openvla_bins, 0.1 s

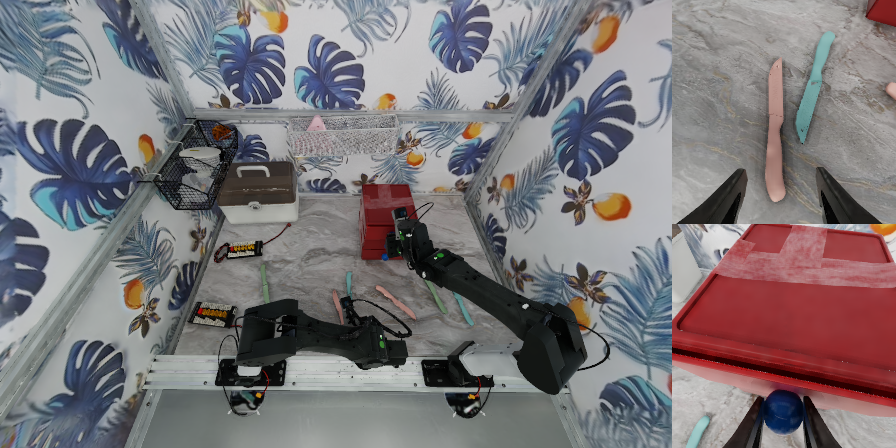R 189 39 826, -15 -29 95, 98 -18 10, 28. L 40 311 780, -16 -3 99, 95 -26 15, 56. Camera 862, 0 -63 -77

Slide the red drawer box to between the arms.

119 128 128 128 128 128 0 128 127 128 128 128 128 154
